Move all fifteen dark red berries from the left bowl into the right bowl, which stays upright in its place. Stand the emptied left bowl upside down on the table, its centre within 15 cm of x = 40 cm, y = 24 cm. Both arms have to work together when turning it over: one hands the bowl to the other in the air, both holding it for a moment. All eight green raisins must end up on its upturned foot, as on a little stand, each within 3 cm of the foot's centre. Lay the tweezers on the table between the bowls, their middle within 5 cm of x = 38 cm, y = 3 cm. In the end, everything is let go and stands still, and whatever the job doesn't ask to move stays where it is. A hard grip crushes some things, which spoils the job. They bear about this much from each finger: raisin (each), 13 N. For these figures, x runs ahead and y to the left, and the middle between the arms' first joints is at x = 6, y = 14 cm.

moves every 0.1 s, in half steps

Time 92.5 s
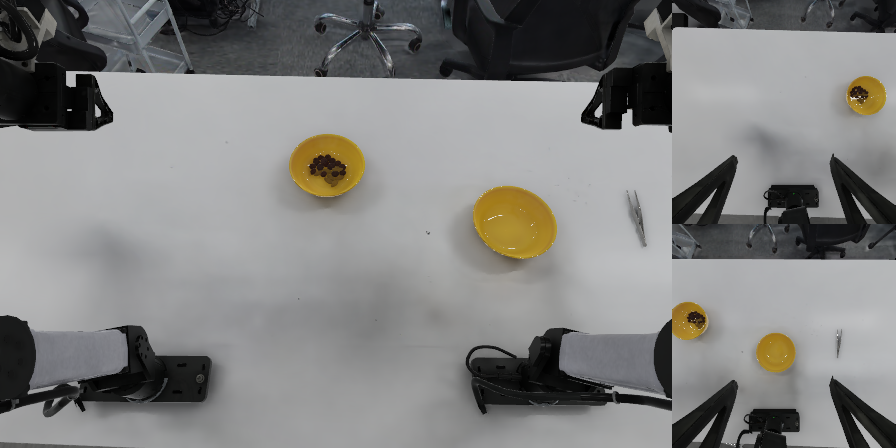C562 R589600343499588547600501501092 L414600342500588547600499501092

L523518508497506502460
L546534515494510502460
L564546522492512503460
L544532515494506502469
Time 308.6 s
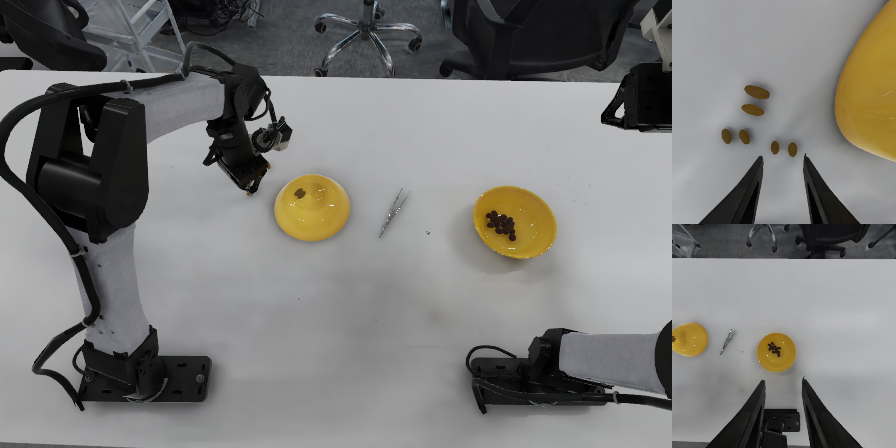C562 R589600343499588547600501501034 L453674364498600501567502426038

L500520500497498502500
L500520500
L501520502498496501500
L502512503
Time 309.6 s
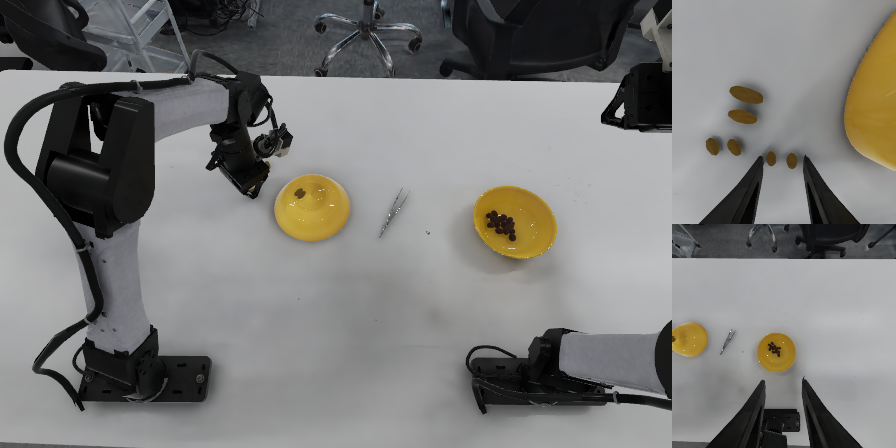C562 R589600343499588547600501501034 L453677363497600498568501427038

hold
hold
hold
hold
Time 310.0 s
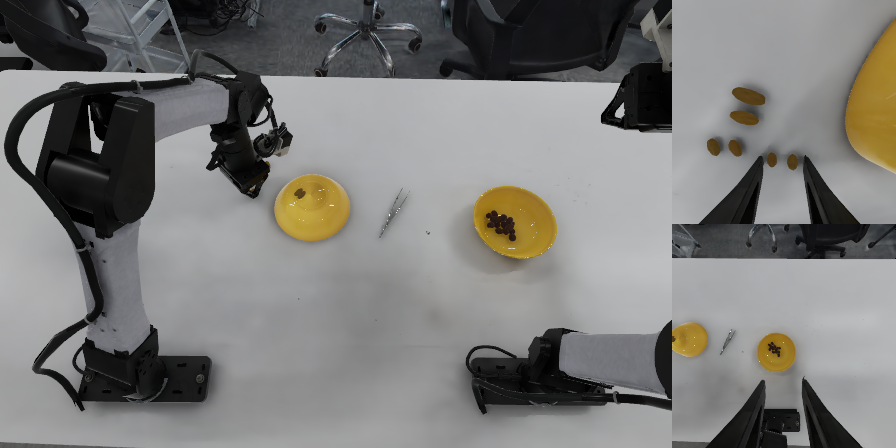C562 R589600343499588547600501501034 L453677363497600499569501428038

L501500502500502500480
L501500502500502500480
L501498502500502500491
L501498502
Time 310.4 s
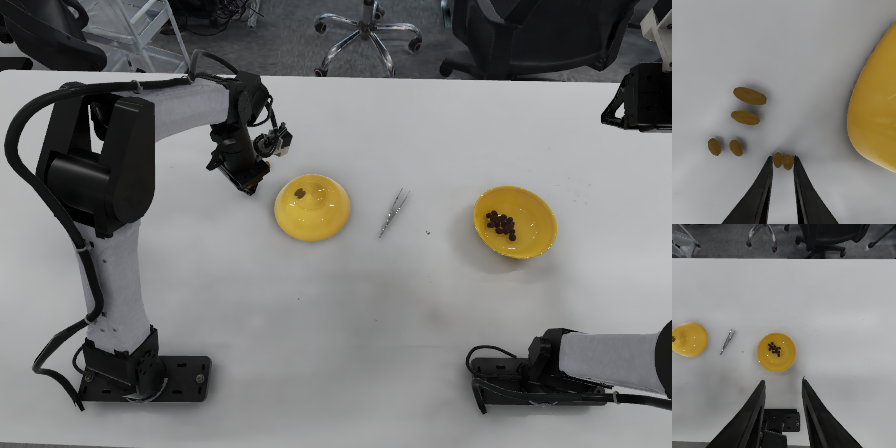C562 R589600343499588547600501501034 L453677363497600499569501428019

L503498500
L503498500
L503464508509502496500
L506430515520502493500
L508396524530500490500
L510368530538500487500
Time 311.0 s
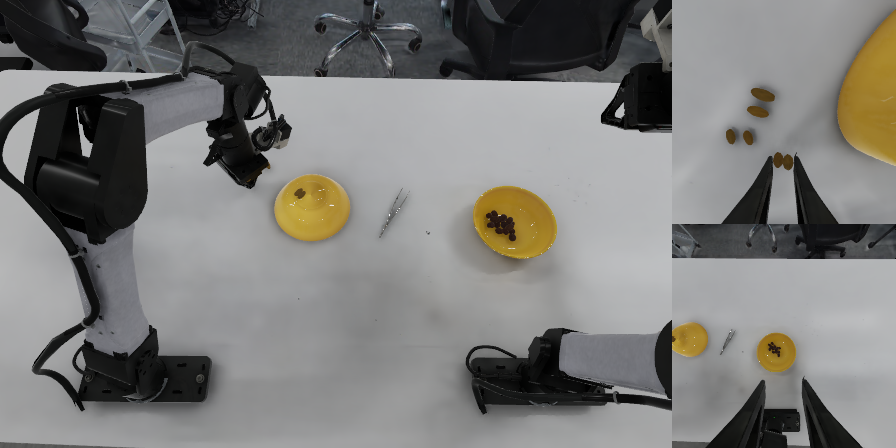C562 R589600343499588547600501501034 L453671366499600506569505428019

L507398520528500491500
L504438509518502494500
L502468506508502497500
L502474503508502497500
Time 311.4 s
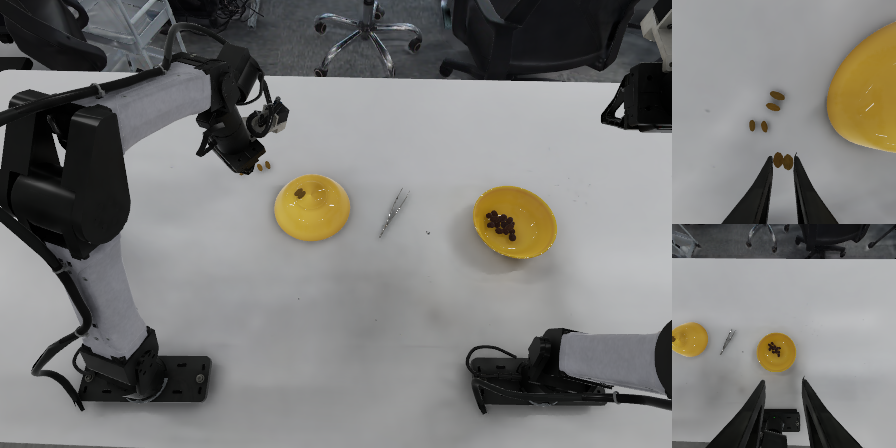C562 R589600343499588547600501501034 L454663367501599513569508428019

L502474503508500497500
L502474503508500497500
L502476503506500498500
L501480502
L501490502
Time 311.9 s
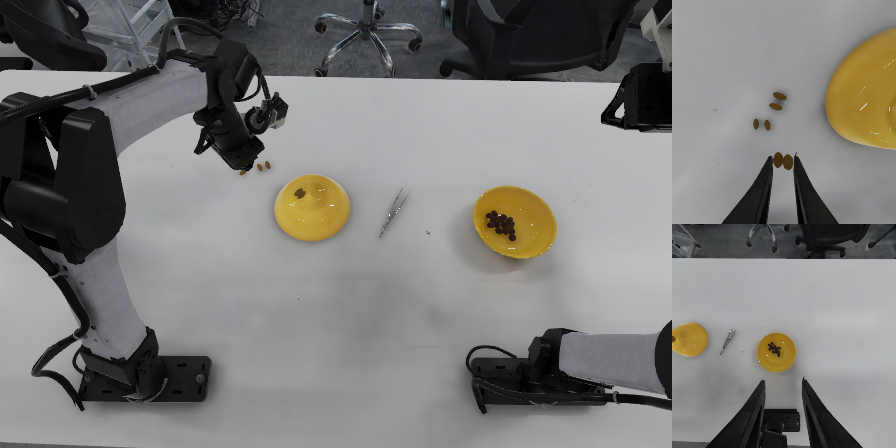C562 R589600343499588547600501501034 L454661368502599516569510428019

L501494502
hold
hold
hold
L501496502
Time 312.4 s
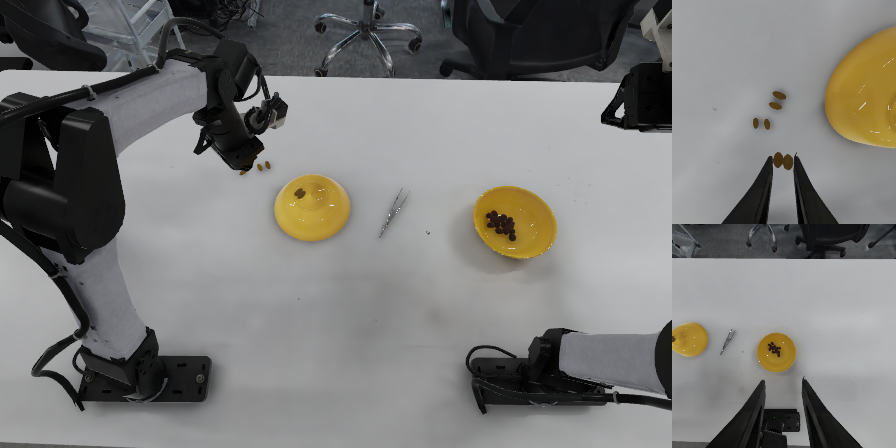C562 R589600343499588547600501501034 L454661367502599515569510428019

L502496503
L502496503
hold
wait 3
L525500484497498500500
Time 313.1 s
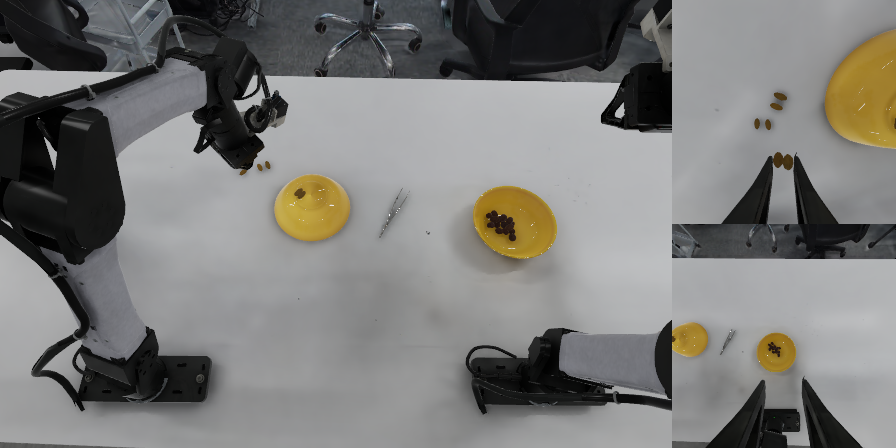C562 R589600343499588547600501501034 L454660368502599516569510429019

L552498469494494499500
L572496459492490499500
L559496471494488499500
L555496474494484499500
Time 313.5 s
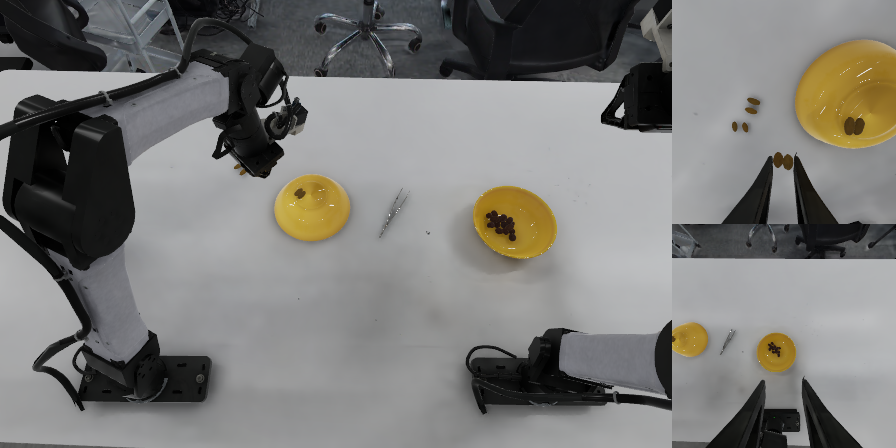C562 R589600343499588547600501501034 L464659362502599512570507429019

L559502469493482500500
L573504458490482503500
L556512468491484502500
L553520471490482503500
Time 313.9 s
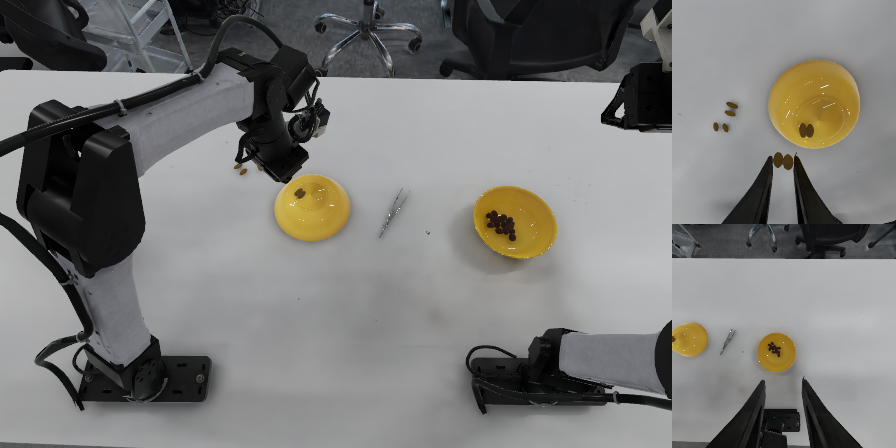C562 R589600343499588547600501501034 L474655357503599511572505431019

L549528469486482505500
L553528468486484505500
L550530470486486505500
L533530478489486506500
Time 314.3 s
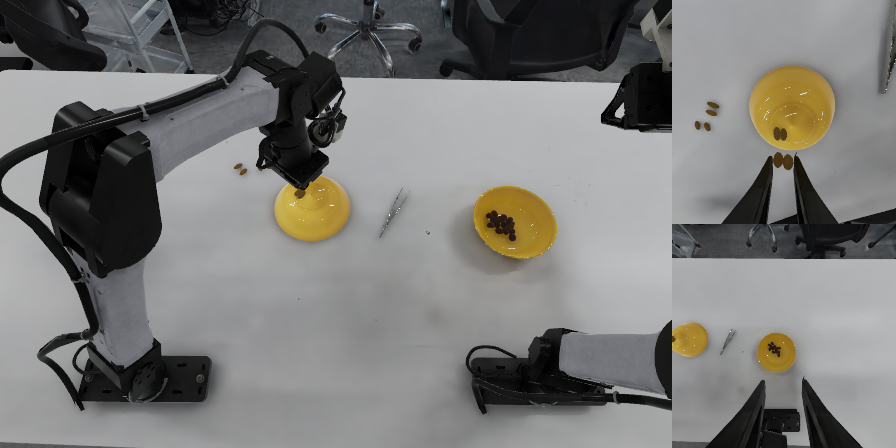C562 R589600343499588547600501501034 L482655352502600507576503436019

L521540484489488506500
L513548488488490507500
L512552489488494507500
L510552487488496507500
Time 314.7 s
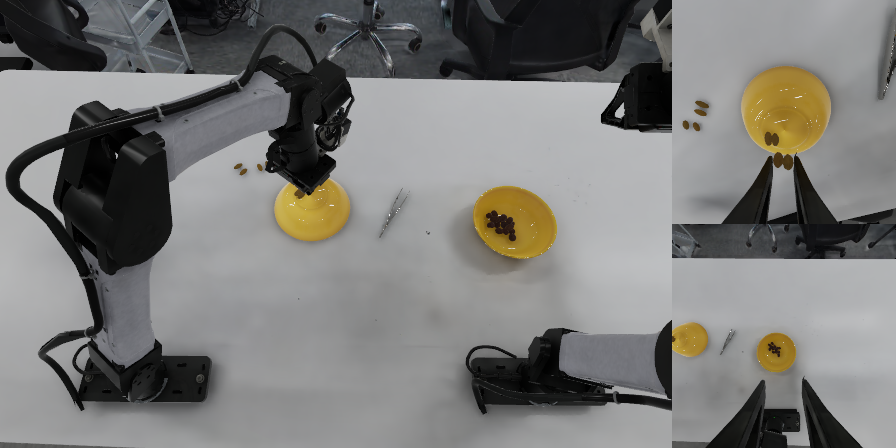C562 R589600343499588547600501501034 L484658351501600505579503438019

L510548487490496507500
L509548488490496507500
L509548488490496507500
L507548490490496507500
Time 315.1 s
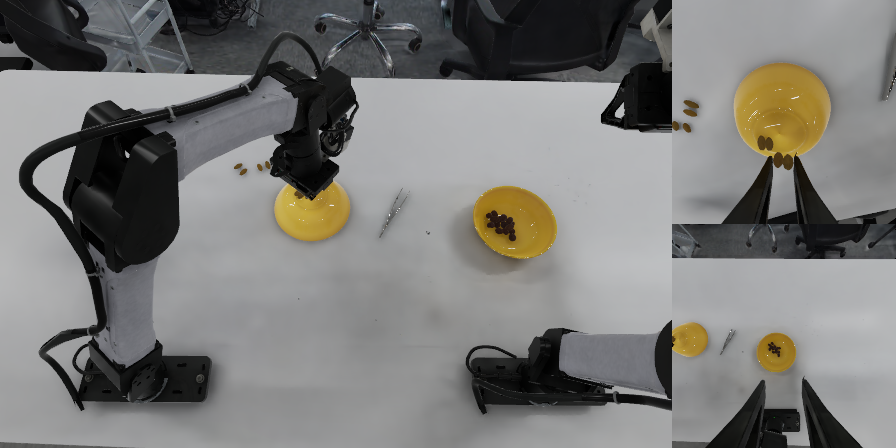C562 R589600343499588547600501501034 L485660350499600503579503439019

L506542491492498506500
L505536494494498505500
L504532495494498505500
L504532495494498505500
L504532495494498505500
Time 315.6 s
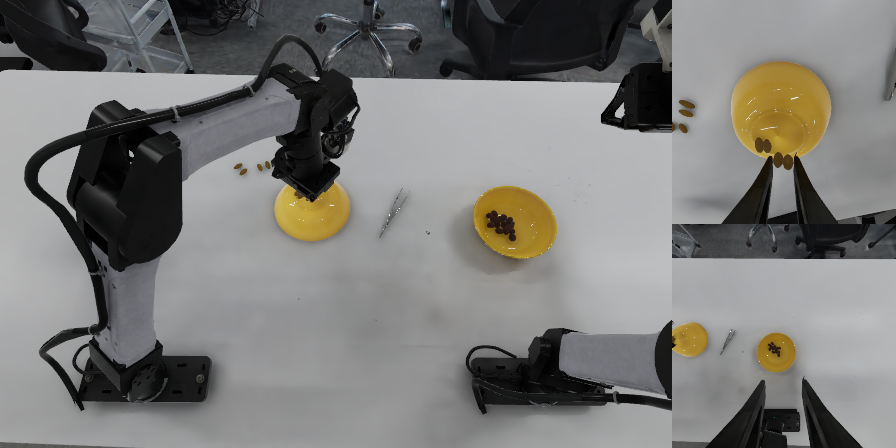C562 R589600343499588547600501501034 L485661350498600502579503439019

L504532495494498505500
L504528495495498504500
L503516498
L500506497
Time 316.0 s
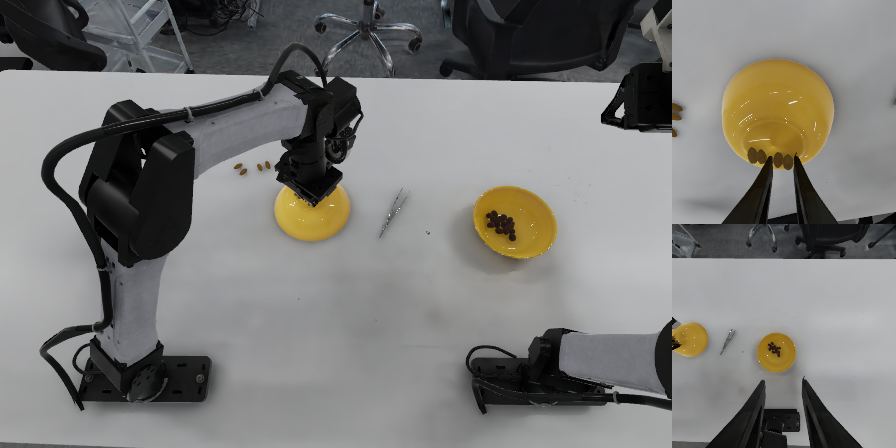C562 R589600343499588547600501501034 L486664350497600500580503440019

L498504497
L498504497
L498504497
L498504497
L498504497
L498504497
L498504497
L498504497
L498504497
L498502497
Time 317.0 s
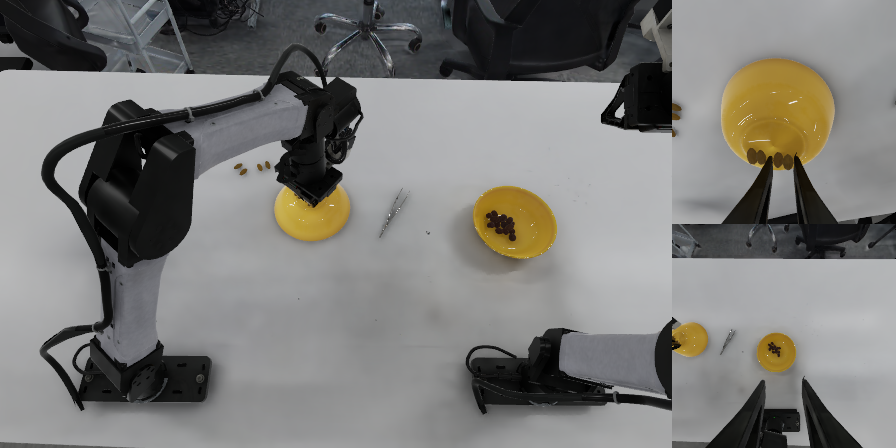C562 R589600343499588547600501501034 L486665349497600500580503440019

hold
hold
hold
L500500500500500500506
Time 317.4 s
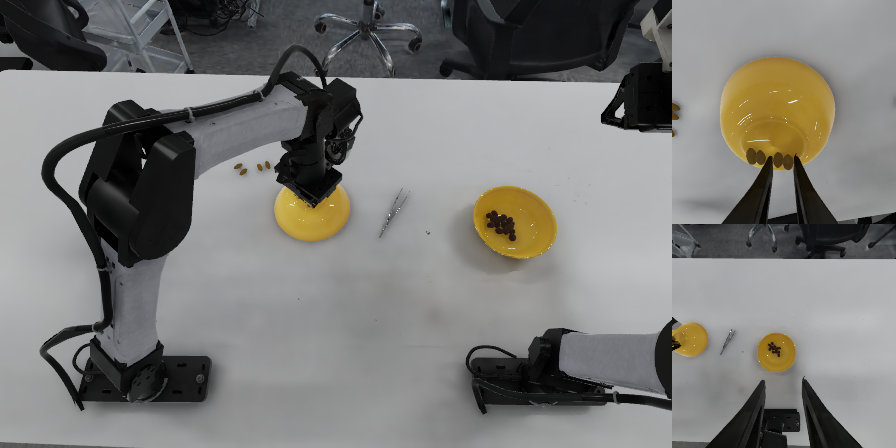C562 R589600343499588547600501501034 L486665349497600500580503440019

L500500500500500500506
hold
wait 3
L500470507505496494500
L498440514512492489500
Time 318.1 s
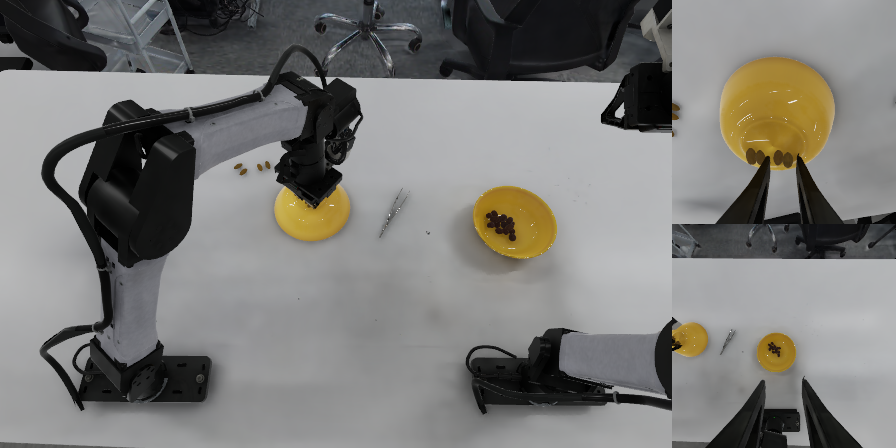C562 R589600343499588547600501501034 L486665349497600500580502440024

L484434529513478488520
L474432542513464488520
L461444554512452489509
L457454559508446491500
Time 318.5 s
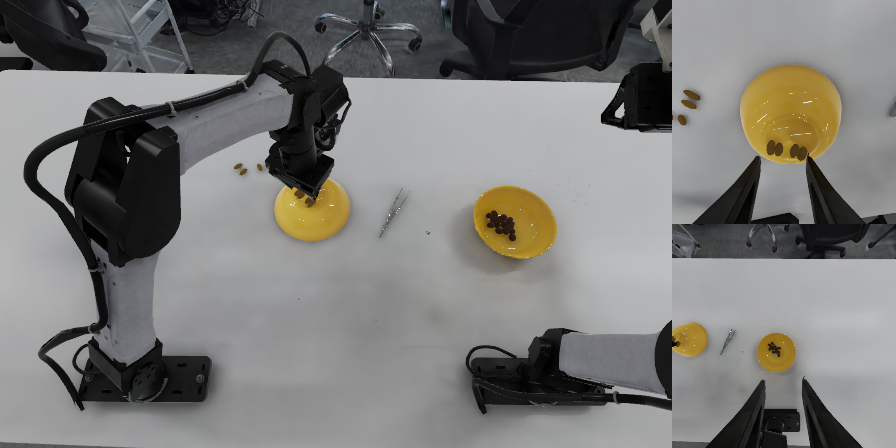C562 R589600343499588547600501501034 L482661354499600502588501453043

L459458558510444493500
L461464559510444493500
L457472557507442492500
L456478558505442494500
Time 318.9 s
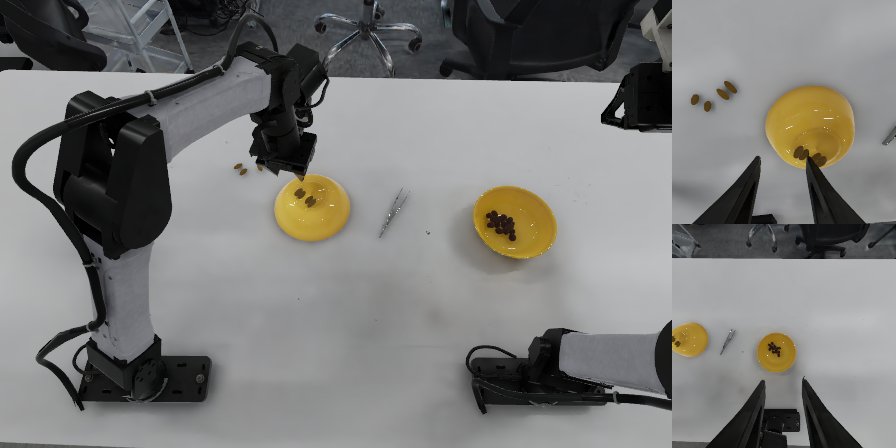C562 R589600343499588547600501501034 L476659360501600504597500476043

L454484559504442495500
L455488556502442496500
L456490555502442496500
L455488556502444496500
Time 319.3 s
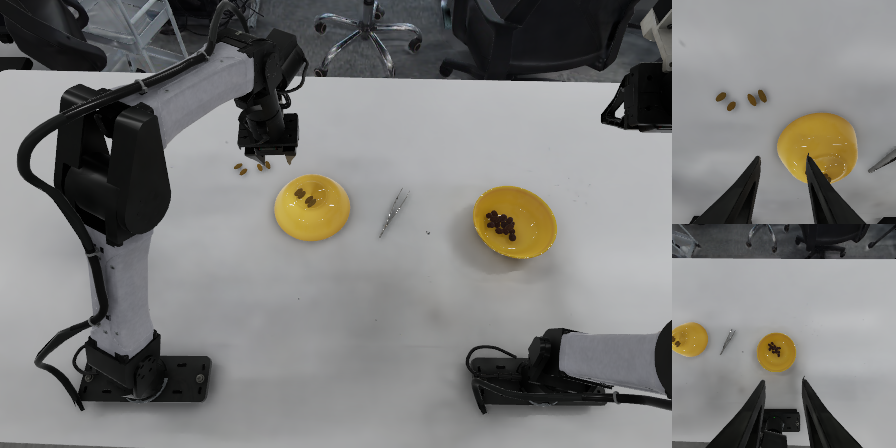C562 R589600343499588547600501501034 L470659368501600505600499504043

L455494553502446496500
L455500551500446497500
L459514545499450498500
L464524542497456500500
